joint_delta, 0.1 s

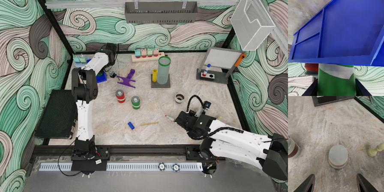R joints 53 51 25 -57 50 81, 177 -281 93, 67 -38 -64, -50 -87 -1, 65. L joints -10 133 113 -52 -47 109, 521 336 101, 32 68 -66, -92 39 -4, 52. Camera -157 2 876, 51 2 -86, 0 -100 -2

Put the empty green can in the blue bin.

R500500500500500500501 L504516482511488497496
